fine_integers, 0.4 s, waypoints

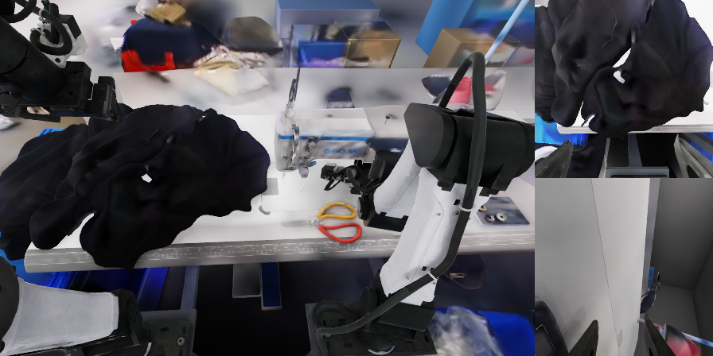R 407 -303 40, 92 -13 -36, 36 -4 93, 38. L 278 262 310, 45 1 -89, -1 -100 -1, 92. Camera -80 -9 565, 64 -5 -76, -5 -100 2
40668,-30306,4001,15470,13582,9165,3843,27766,26161,31027,-30453,261,-7246,9180

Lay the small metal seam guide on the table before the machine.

40815,-30002,3872,15551,13547,9252,3868,27772,26158,31038,-30452,262,-7256,9180
